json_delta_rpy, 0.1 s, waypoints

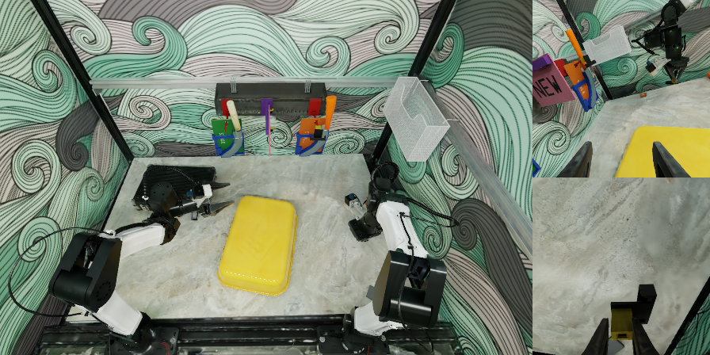R 288 -369 116, 16 0 -99, 35 -94 6, 18. L 358 62 252, 28 -96 5, -87 -27 -41, 52. Camera -126 -55 908, 64 0 -77, -1 -100 0

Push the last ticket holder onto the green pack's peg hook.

{"right": {"position": {"x": 20.5, "y": 79.9, "z": 50.0}, "rotation": {"roll": 17.3, "pitch": -6.1, "yaw": 1.6}, "grip": 0.00}, "left": {"position": {"x": -8.3, "y": -49.9, "z": 12.0}, "rotation": {"roll": 2.6, "pitch": -11.1, "yaw": -18.1}}}
